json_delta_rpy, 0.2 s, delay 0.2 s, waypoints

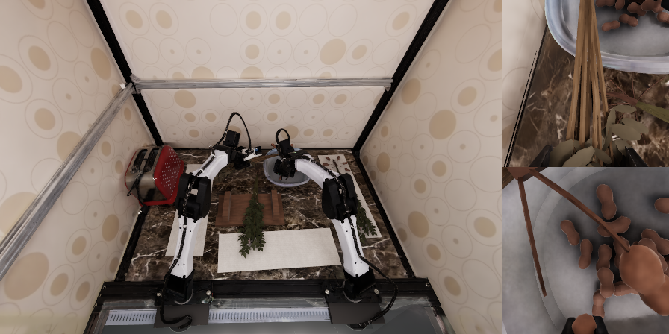R 531 -97 64, 44 8 -89, -24 -95 -20, 13. L 562 74 116, 45 -48 -75, -89 -23 -39, 52. Camera -127 67 896, 64 -1 -77, -1 -100 0

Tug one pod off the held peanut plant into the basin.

{"right": {"position": {"x": -1.2, "y": -4.7, "z": -8.0}, "rotation": {"roll": -1.7, "pitch": -0.2, "yaw": 0.0}, "grip": 0.12}, "left": {"position": {"x": -1.7, "y": 1.1, "z": -2.6}, "rotation": {"roll": 0.4, "pitch": 0.8, "yaw": -0.1}, "grip": 0.14}}
